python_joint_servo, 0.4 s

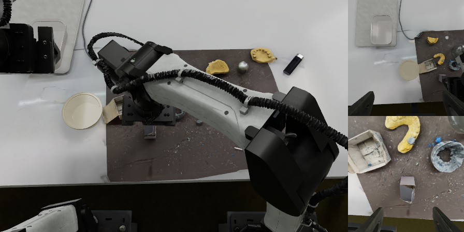R joints 50 110 89 -64 -1 50, 240 71 88, 4 7 -100, 1 -100 -6, 67. L joints 12 76 98 -83 6 11, 274 261 307, 49 0 -87, -2 -100 -1, 94. Camera 3 6 698, 38 1 -93, 1 -100 -1
right.servo_j([0.874, 1.918, 1.545, -1.123, -0.010, 0.866])
right.gripper.move(0.067)
left.servo_j([0.208, 1.326, 1.715, -1.454, 0.103, 0.200])
left.gripper.move(0.094)

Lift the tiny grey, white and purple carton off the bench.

right.servo_j([0.891, 1.934, 1.531, -1.128, 0.006, 0.894])
